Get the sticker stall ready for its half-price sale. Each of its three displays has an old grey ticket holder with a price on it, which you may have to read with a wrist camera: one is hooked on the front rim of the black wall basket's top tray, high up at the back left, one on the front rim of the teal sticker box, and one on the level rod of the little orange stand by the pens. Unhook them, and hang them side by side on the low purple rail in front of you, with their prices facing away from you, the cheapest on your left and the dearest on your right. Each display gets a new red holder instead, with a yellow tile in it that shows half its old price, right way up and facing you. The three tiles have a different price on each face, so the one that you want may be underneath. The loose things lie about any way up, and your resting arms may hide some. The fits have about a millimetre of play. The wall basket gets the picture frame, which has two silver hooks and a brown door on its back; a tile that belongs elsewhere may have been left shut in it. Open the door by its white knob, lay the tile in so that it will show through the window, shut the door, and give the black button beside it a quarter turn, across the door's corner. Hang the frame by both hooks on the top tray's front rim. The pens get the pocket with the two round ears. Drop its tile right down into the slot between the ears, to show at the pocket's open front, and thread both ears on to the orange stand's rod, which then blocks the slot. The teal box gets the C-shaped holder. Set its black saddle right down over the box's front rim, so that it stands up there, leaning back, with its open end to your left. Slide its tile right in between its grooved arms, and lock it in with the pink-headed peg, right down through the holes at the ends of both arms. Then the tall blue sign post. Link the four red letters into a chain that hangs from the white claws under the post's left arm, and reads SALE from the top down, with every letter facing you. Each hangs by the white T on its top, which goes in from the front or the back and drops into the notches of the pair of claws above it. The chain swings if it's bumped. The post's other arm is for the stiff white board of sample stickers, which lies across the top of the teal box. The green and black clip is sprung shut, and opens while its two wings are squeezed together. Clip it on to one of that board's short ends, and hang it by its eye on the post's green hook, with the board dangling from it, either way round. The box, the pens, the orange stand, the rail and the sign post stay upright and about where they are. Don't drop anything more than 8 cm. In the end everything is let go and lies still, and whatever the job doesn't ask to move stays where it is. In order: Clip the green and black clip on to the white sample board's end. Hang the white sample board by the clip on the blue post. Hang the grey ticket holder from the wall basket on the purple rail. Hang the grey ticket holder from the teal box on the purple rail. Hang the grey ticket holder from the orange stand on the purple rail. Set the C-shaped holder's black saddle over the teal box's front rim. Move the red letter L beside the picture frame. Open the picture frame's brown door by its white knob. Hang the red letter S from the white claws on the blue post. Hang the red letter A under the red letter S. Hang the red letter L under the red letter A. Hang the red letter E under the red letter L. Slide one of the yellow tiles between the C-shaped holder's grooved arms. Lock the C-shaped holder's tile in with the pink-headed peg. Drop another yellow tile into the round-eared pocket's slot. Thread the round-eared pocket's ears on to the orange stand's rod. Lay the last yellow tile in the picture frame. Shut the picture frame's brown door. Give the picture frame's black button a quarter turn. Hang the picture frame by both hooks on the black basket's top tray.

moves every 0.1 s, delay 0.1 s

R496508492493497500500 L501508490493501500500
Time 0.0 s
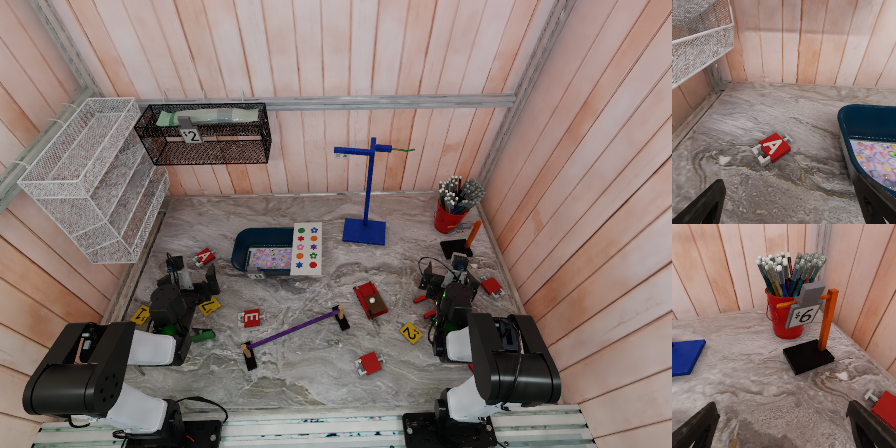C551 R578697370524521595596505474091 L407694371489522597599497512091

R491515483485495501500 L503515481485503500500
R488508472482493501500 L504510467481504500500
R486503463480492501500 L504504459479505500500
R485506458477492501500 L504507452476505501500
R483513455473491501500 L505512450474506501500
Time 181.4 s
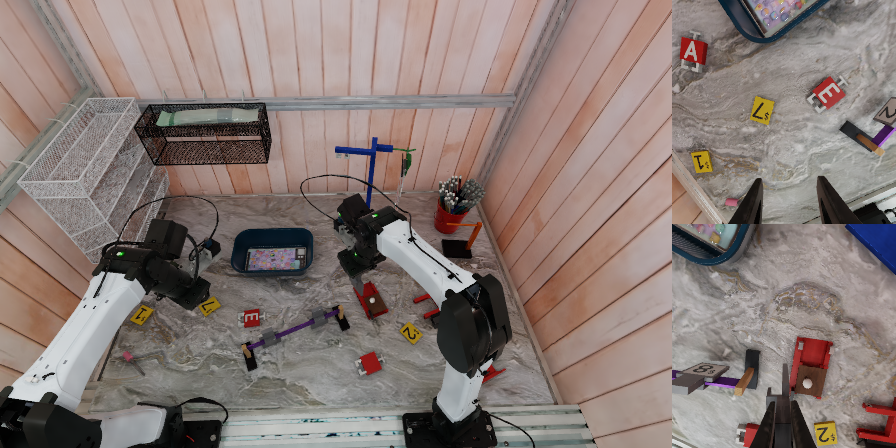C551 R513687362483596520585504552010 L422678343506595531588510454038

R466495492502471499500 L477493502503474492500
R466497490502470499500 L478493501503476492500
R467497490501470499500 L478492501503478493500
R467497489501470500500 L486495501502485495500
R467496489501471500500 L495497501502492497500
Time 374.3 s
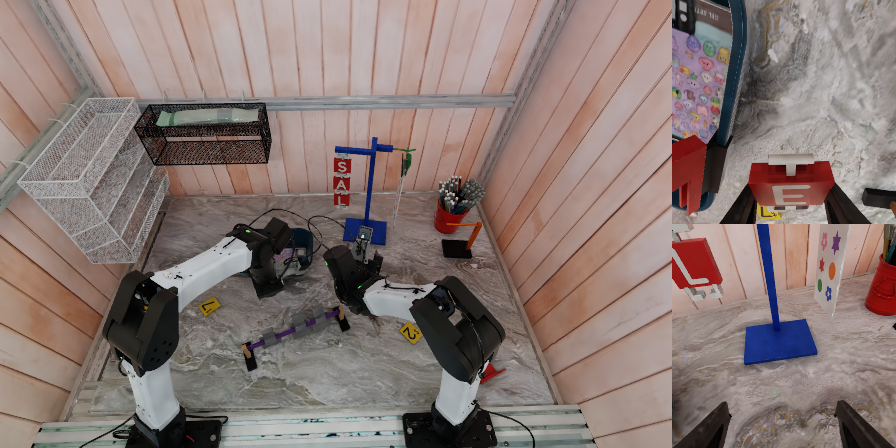C551 R521695382523541588595508471075 L459704361496598519540519410046

R523511457480507510500 L531469532517489482500
R520512463482506508500 L527473529515491484500
R520513462480506508500 L529471530516490483500
R520514460479506509500 L531468533517489481500
R518510467483505507500 L526472529515491484500
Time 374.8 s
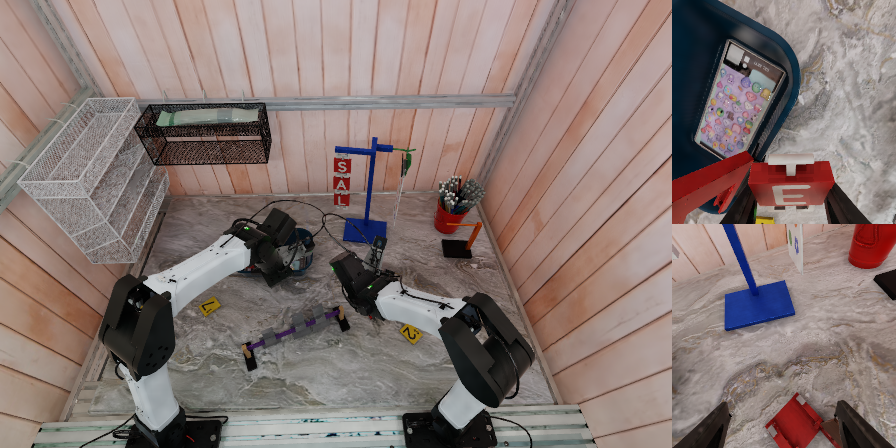C551 R526697370522560577592513464075 L466697369507594533553525419046

R519507467483506508500 L529469532517490482500
R519508465481506509500 L531468534519488481500
R521509461478507511500 L535468539522486478500
R521508459477507512500 L536468542523485477500
R520507457477507512500 L535473543524485476500
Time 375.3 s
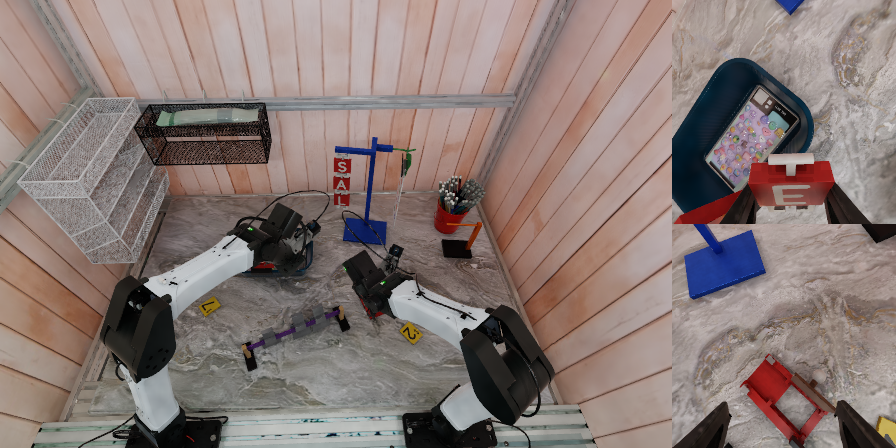C551 R532701359518578560588515455075 L476690377517586548567526431046

R519508457477507512500 L532481542523484477500
R520508458478506511500 L531490541523484477500
R521508458478506511500 L531497541522483478500
R521509458477506511500 L530502542522483478500
R519509458477506511500 L528505541522482478500
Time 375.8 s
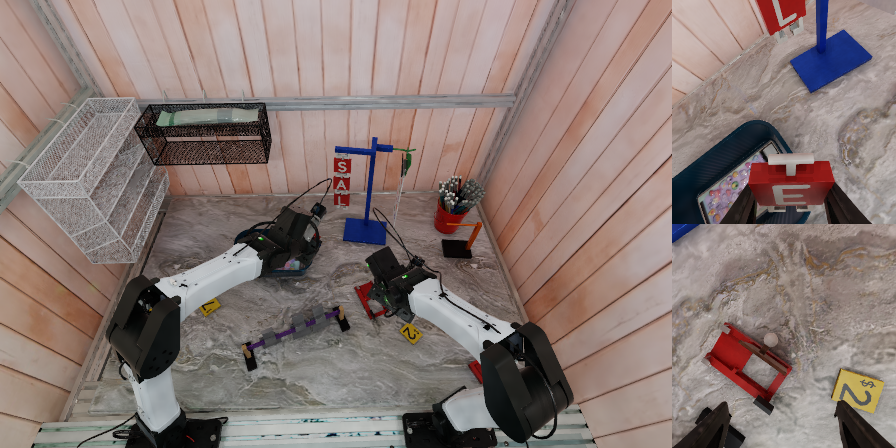C551 R540704348509592538580516443075 L487684388525567570584522450046

R518509458476505511500 L524505540522482479500
R516509458476504512500 L522502539523482480500
R515508463476503512500 L522504536521483481500
R514508467476503512500 L523506533520484481500
R513509475475503512500 L525507532519485482500
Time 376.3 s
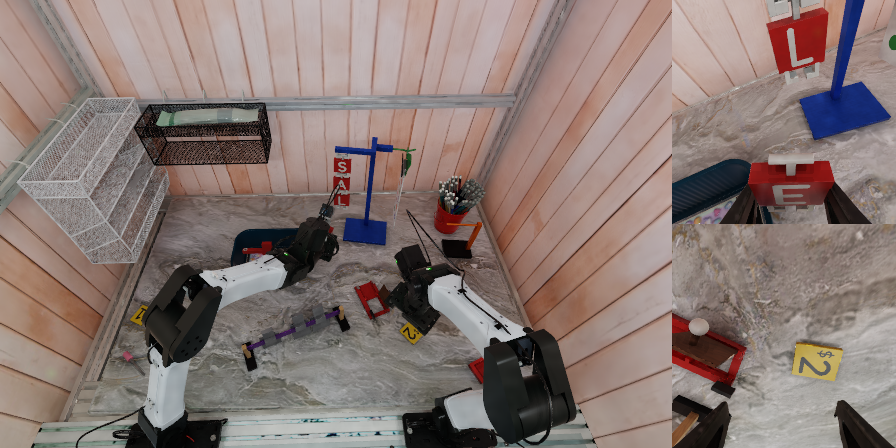C551 R548707339497599514571512430075 L496691399521548585594514469046

R511508483476503512500 L526505532519486482500
R505501490484500509500 L518497525516489485500
R505500494487500508500 L513497523513491488500
R506499496488500507500 L510498523511492490500
R508501498487501506500 L511499523510494491500
